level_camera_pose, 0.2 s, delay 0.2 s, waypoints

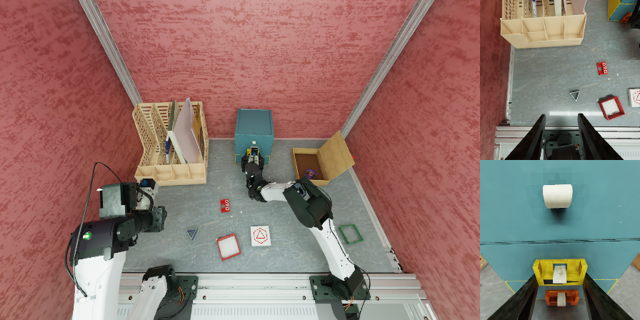R 72 705 596, 5 10 99, 100 1 -6, 59. L -262 565 224, 0 86 51, 100 0 1, 49. Camera 799, 1 78 63, 100 -1 0
R518676399505510599600501494059 L434641306500586551600500501049

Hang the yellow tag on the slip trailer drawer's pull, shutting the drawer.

R519677400506509599600500494018 L434641306500586550600500501048
